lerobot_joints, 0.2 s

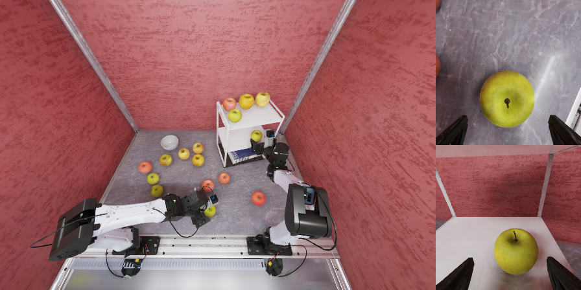R joints -7 93 47 39 -23 -2, 477 -297 221, 96 28 -10, 28 -96 0, 86. L joints -66 85 46 -23 0 0, 139 -3 54, 19 -42 -89, -91 -41 0, 88. Camera -52 -62 799, 64 -1 -77, 0 -100 1
{"right_j1.pos": -6.9, "right_j2.pos": 92.7, "right_j3.pos": 47.1, "right_j4.pos": 39.0, "right_j5.pos": -23.3, "right_j6.pos": -1.7, "right_grip.pos": 94, "left_j1.pos": -65.8, "left_j2.pos": 85.0, "left_j3.pos": 46.2, "left_j4.pos": -23.5, "left_j5.pos": 0.0, "left_j6.pos": 0.2, "left_grip.pos": 96}

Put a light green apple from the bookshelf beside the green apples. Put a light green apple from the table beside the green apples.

{"right_j1.pos": -4.5, "right_j2.pos": 99.5, "right_j3.pos": 52.6, "right_j4.pos": 40.8, "right_j5.pos": -18.9, "right_j6.pos": -1.6, "right_grip.pos": 93, "left_j1.pos": -65.8, "left_j2.pos": 91.7, "left_j3.pos": 45.4, "left_j4.pos": -13.8, "left_j5.pos": -0.4, "left_j6.pos": 0.0, "left_grip.pos": 97}
